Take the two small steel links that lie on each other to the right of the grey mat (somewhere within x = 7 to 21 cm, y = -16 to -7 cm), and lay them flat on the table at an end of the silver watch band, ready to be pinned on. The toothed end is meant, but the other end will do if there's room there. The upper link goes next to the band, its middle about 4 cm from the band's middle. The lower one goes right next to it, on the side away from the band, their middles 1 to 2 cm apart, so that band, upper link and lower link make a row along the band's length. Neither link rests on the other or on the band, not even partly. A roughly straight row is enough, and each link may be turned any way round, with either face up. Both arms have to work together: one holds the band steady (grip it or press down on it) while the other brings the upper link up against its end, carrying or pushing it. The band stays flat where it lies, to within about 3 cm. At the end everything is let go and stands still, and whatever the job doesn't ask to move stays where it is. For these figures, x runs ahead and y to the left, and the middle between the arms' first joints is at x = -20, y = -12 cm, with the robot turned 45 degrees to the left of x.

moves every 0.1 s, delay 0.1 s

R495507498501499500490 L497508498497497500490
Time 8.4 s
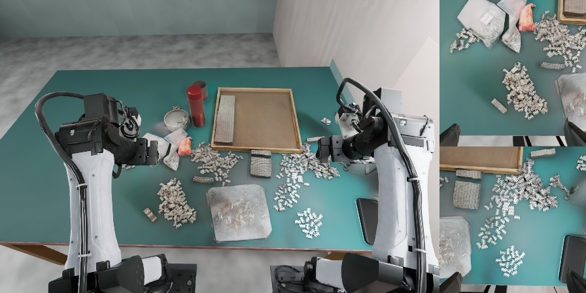C551 R577628345502589545600500497092 L440627348503588547600498497092

R490515496502498500490 L494516496495494500490
R483523492504497500484 L490527493491489500485
R477525489507496500489 L487533492490484500489
R482517490506497500495 L488525494492486500494
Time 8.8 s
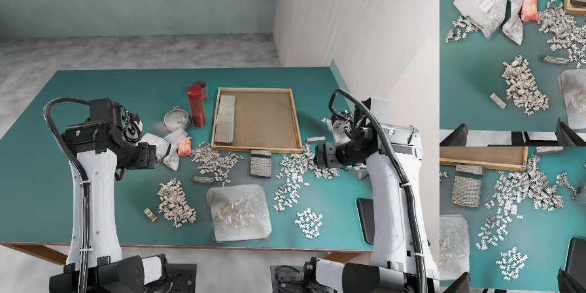C551 R573637344500588547600499502072 L438636347501592539600497504073

R483520490505498501489 L487525493492484500489
R481525492506498501489 L485529493491483499490
R483522491504498502495 L487526494492485499495
R484522491505499502489 L487528494491484499489
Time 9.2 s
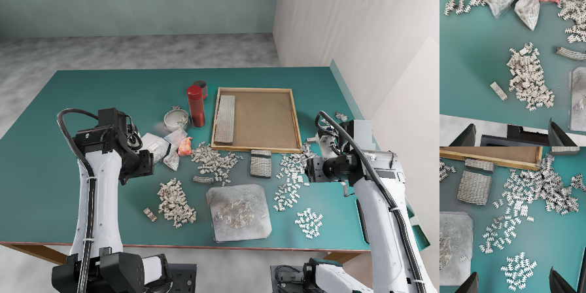C551 R567645342498586550600499506062 L436644344498595530599498515063

R483525494507498501489 L486531494490483499489
R485522492504498501495 L488526494491485499495
R486524492504499502489 L488529494491484498490
R485527494506498502489 L488531494491482497490
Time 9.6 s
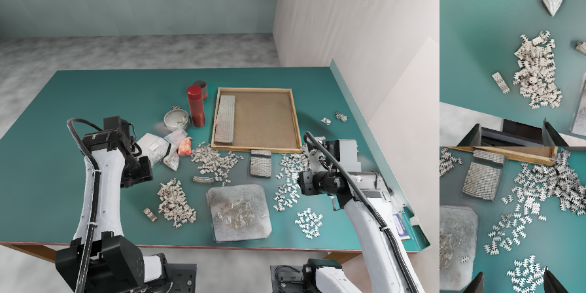C551 R562654340495583555599499511046 L433654342496598518596499530048

R487524493504499502495 L490527495492485498494
R488525493504499502490 L490529495491484497489
R487528495506498502490 L490531495491483496489
R489524494504499502495 L491527495492485497495
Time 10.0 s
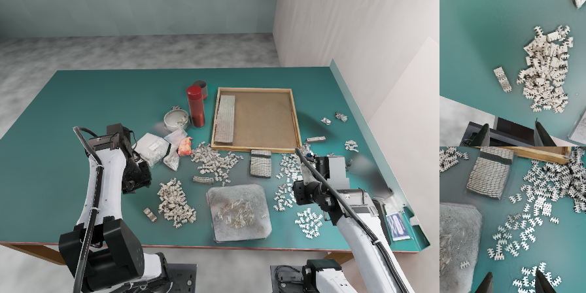C551 R558663338492581559599499514034 L430663340497600509591499541036

R490526494504498502500 L493530495491484496500
R490529497506498502500 L494532496491483495500
R491526495504498502500 L495528495492485495500
R492528494503498502500 L497529495492485494500
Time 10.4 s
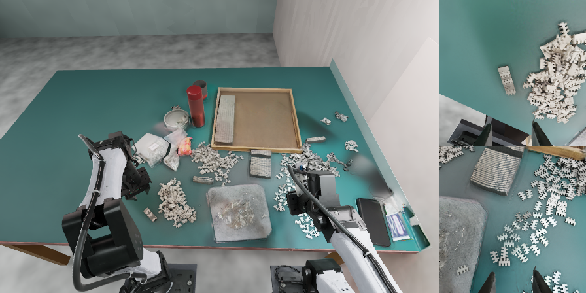C551 R555674337489578562598499518031 L428674339500600497584501554033

R493526498505498502500 L498528497494485494500
R493526496504498502500 L499528498493485493500
R494523496502498502500 L500525497494487494500
R495518498502499502500 L500521499496489495500
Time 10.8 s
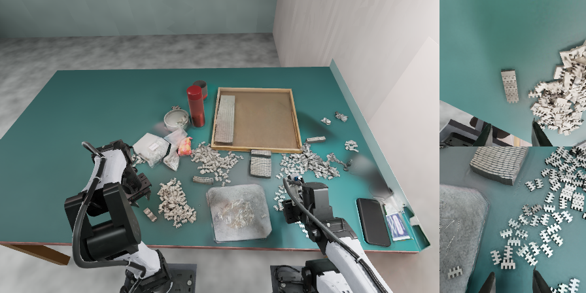C551 R553683336487575565598499521031 L427683337506599490577502564033

R496515499 L501518499497491496500
R496513498501499502500 L501516499497492496500
R497508499 L501511499498494497500
R497506499 L501509499499495497500
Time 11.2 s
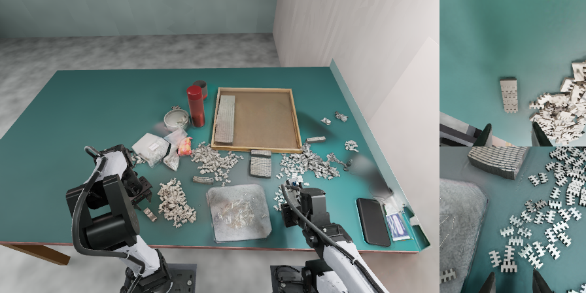C551 R553689335487574566598499521031 L427689337510599486572502569033

R497505500 L501509500500496498500
R497506500 L501510500499496498500
R497507500 L501511499499497498500
R497507499 L500511499499497498500
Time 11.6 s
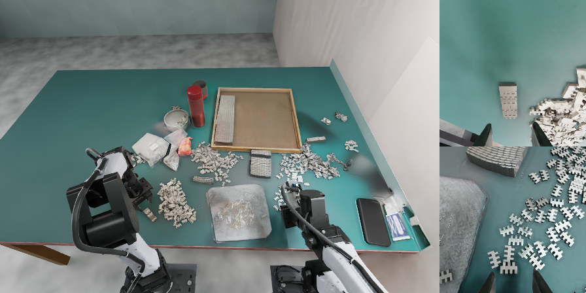C551 R553690336486573567598499521031 L427691337510599487572502570033

R497504499 L500508499499497499500
R497502499 L500505499499497499500
R496500500 L500503499
R496500501 L500502499
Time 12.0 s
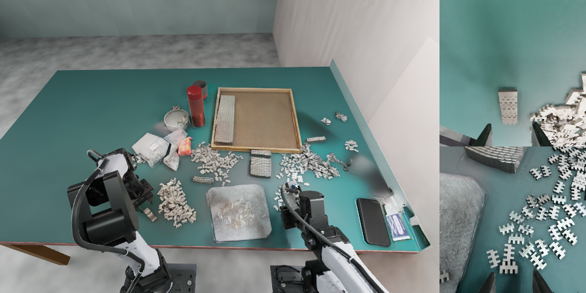C551 R553691335486573567598499521031 L427693337511598486571502570033

R497499500 L500502499
R497500500
R497500500
R497500500
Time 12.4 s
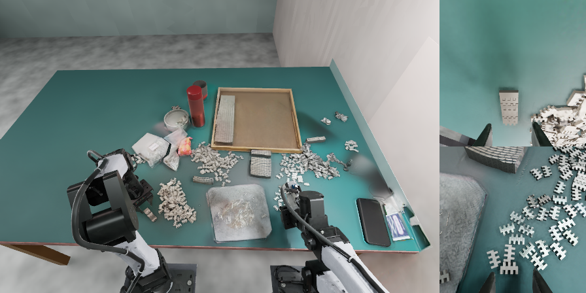C551 R552692335486573567598499522031 L427693337511598486570502571033

R498499500
hold
hold
hold
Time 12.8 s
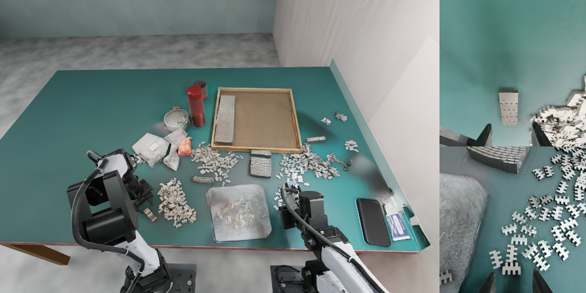C551 R552692335485573567598500522031 L427693337512598486570502572033

R499505500500499500500 L499506498
R498509500501498500500 L499511497
R499509499 L499510496
R499510497 L500508497500500499500
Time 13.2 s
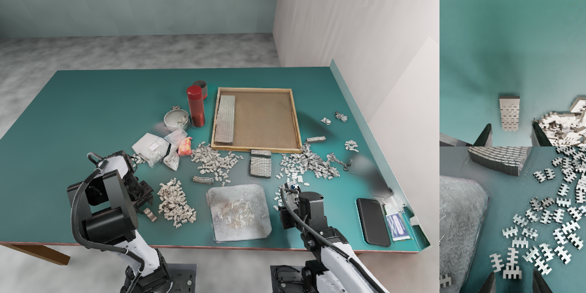C551 R551693336484572568597501522031 L426695336512598487569502572033

R499509499 L500507499
R500507499499498499500 L500505499
R500508498 L500504499
R500507500 L500505500
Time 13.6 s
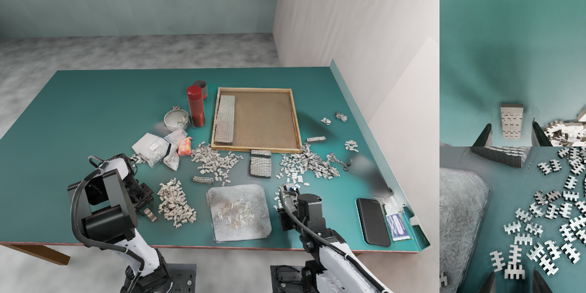C551 R551696335483572567597501523031 L426698336512598487568501573033

R501508500 L500505500
R502509499 L501505499
R502507499 L500504499
R502503499 L500503500
